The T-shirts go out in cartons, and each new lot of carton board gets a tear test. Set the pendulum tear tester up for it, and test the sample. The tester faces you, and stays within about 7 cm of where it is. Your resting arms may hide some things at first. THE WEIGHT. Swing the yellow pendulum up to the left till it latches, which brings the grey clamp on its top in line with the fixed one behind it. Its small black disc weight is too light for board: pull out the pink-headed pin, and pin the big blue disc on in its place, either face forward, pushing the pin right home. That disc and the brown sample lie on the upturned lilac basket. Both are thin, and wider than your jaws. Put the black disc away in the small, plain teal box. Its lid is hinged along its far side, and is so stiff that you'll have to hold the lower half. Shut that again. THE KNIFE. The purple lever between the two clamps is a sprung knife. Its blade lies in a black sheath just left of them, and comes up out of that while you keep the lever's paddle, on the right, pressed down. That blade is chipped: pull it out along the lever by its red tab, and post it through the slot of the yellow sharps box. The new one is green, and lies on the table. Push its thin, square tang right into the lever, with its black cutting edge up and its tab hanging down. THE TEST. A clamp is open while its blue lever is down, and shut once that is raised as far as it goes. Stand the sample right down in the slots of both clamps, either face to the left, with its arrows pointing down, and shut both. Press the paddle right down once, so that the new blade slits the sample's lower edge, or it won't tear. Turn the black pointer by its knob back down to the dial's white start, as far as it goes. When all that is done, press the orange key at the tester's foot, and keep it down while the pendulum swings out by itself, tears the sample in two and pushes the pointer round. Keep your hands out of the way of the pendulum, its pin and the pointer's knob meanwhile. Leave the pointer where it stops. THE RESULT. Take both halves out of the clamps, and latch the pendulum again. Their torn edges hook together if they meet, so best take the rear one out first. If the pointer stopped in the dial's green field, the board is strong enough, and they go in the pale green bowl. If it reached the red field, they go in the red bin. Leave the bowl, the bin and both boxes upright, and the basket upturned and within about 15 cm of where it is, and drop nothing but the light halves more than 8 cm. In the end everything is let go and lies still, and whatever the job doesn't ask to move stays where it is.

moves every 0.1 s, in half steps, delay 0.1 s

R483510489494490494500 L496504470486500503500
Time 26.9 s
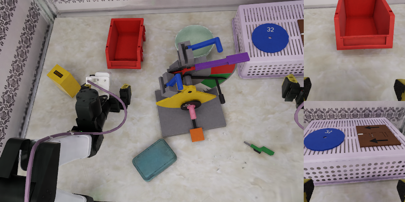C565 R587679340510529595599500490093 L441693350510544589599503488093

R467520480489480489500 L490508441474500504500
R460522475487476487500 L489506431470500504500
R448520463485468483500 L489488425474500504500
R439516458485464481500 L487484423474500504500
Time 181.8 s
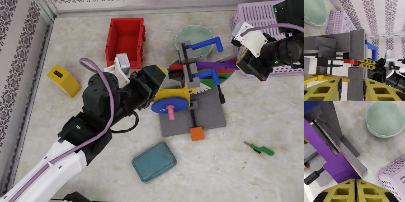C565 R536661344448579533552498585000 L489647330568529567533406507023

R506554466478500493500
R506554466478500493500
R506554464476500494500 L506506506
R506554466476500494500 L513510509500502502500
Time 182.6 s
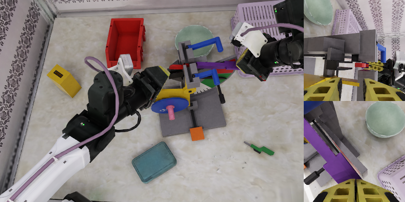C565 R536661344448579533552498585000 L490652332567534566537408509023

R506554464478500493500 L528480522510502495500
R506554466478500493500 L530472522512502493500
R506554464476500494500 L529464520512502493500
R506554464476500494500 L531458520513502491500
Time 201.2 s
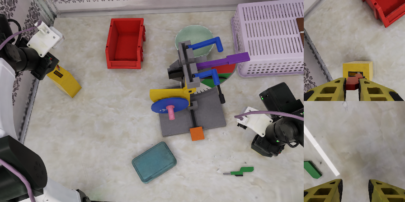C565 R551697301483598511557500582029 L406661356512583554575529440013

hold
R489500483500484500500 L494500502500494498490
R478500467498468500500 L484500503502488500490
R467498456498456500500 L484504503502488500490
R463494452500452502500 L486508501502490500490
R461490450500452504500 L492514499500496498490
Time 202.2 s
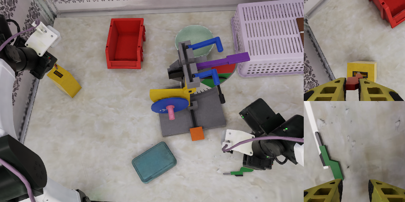C565 R540699291482598506521498598029 L404661358509582556577530444013

R481488461496474504500 L500518494
R484488467496478504500 L499520492
R486486469496482504500 L499518490
R488488471494484504500 L501518490496500496490
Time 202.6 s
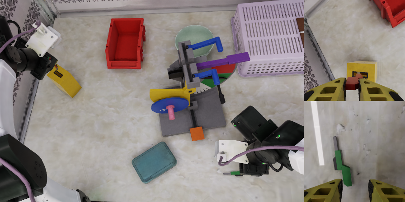C565 R536699287481598503507498600029 L404662358509582556577530444013

R490488471494486504500 L501514490
R490488473494486504500 L501514492
R490488477496492504500 L501514492
R491488481496498504500 L501514492
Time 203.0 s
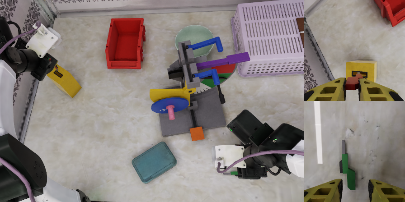C565 R534699285481598502500498600029 L404663357509582556577530444013

R495488484 L503512492
R497488488496502504500 L503512492
R499488490496504504500 L503510492
R499488490496504504500 L504504496
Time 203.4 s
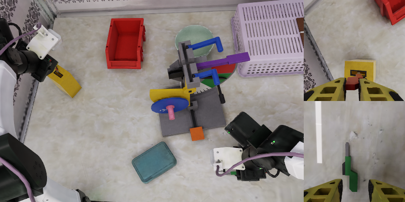C565 R534699284481598502498498600029 L403664357509583555578529444013

R499488490496504504500 L504498498
R499488490496504504500 L504496500
R499488490496504504500 L504496500
R501492492 L504496500
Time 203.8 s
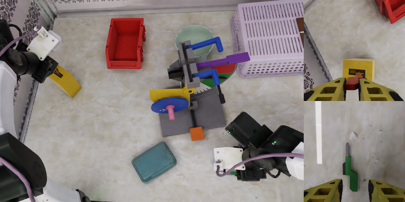C565 R533698284480598502498498600029 L403665356509583554578528444013

R502496494 L502496500
R502498496 L502496500
hold
hold
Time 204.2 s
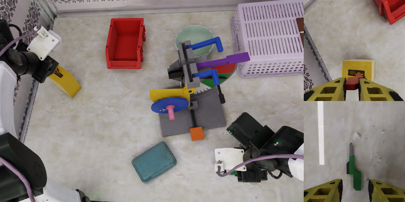C565 R533697282479598500499500600029 L404665356510583555578527444013

hold
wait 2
R489510511504504502500 L498498498498502502490
R477520518508510505500 L498498498498502504490
R475530516508510505500 L496498498498504504490
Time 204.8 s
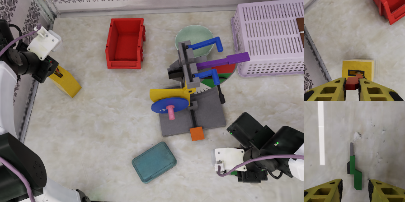C565 R533697282479598500501500600029 L404665356510583555578527444013

R475538510508508503500 L496498498498504506490
R481538509506504500500 L496500500500502504490
R483538509504500500500 L494500504
R487536513 L494502504
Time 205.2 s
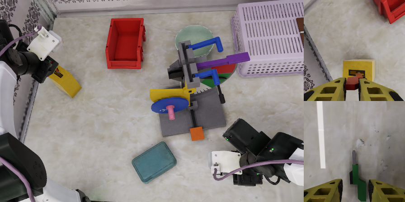C565 R531701281477597501503500600029 L404665356510583555577528442013

R489536513 L492506507502500502490
R489536513 L492508507
R487536513 L492512507
R491534509504498498500 L496514504
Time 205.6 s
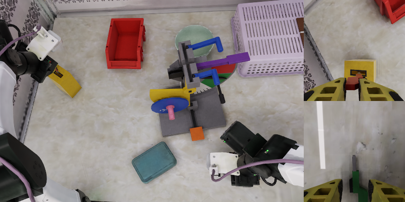C565 R530705281477597501503500600029 L403665357510583555577529443013

R494530506 L496514504
R500528504502498496500 L496512504
R502526502502498494500 L496512504
R500522504 L496518502498500500490
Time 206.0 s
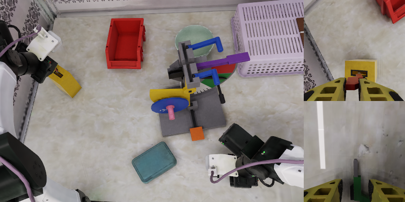C565 R530708281478598500502501600029 L403665357510582556577530443013

R500518504 L498522498496500500490
R501516508 L498522498
R501516508 L498518500
R499514508 L496512502
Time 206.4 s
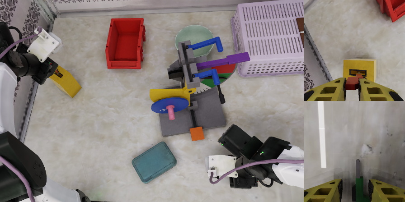C565 R530709280479598499502501600029 L403667356510583555577529443013

R501514508 L496512504
R501512508 L498512502
R500508506 L496512502
R500504506 L498512502
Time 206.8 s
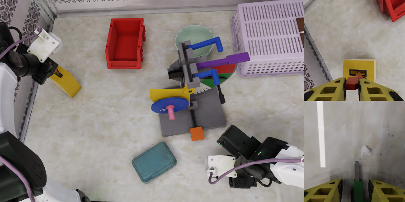C565 R530710281480598500502501600029 L403667356510583555577529443013

L498510502
L498508502
L498510500
L498508500
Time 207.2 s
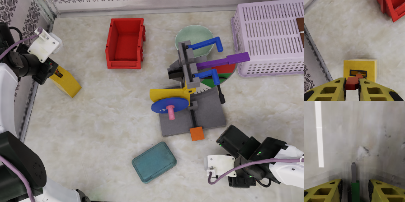C565 R530711281480598501502499600029 L403667357510583555577529443013

L498506500
hold
hold
hold
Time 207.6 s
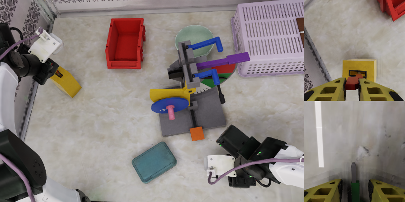C565 R530711281480598501502499600029 L402668357510583555577529442013

hold
R500500498498500500471 L496502506502500502490
R500500498498500500471 L493506512504500502490
R500500498498500500489 L491512513
R500500498500500500492 L491518509
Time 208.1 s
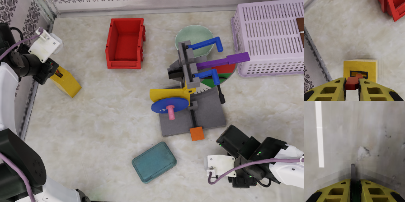C565 R530711281480598501502499600009 L402669357510583555577529443013

R500500498500500500492 L491518509
R500500498500500500492 L493518509
L493516509
L492518507
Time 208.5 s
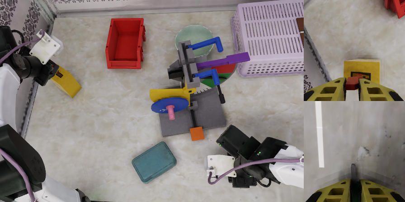C565 R530711281480598501502499600009 L401672358509583555577530443013

L493518509
L493518509
L494516506
L496516504
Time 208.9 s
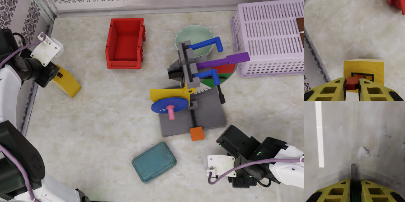C565 R530711281480598501502499600009 L399676359509583555577530443013

L500514502
L502514502502500498490
L504512502
L504512502
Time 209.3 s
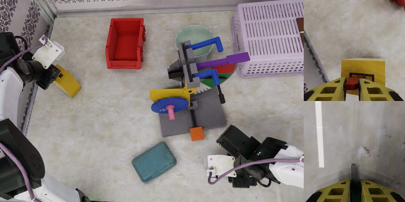C565 R530711281480598501502499600009 L399679359508583555577530443013

L504512500
L504514498498500498490
L506512496
L504506498
